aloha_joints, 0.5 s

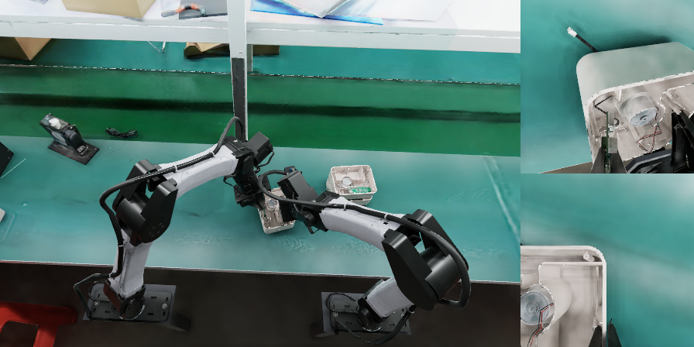R joints 40 92 47 -18 11 21, 291 -106 46, 47 15 -87, 29 -96 -1, 3. L joints -41 121 94 -57 24 -57, 277 -20 63, -19 -37 -91, 30 -90 30, 2. Camera -100 -19 884, 51 1 -86, 4 -100 1
[-0.709, 2.119, 1.648, -1.001, 0.428, -1.002, 0.02, 0.694, 1.599, 0.814, -0.311, 0.196, 0.361, 0.03]

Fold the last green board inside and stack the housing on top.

[-0.722, 2.129, 1.628, -1.002, 0.461, -0.994, 0.00, 0.693, 1.599, 0.814, -0.311, 0.195, 0.358, 0.00]
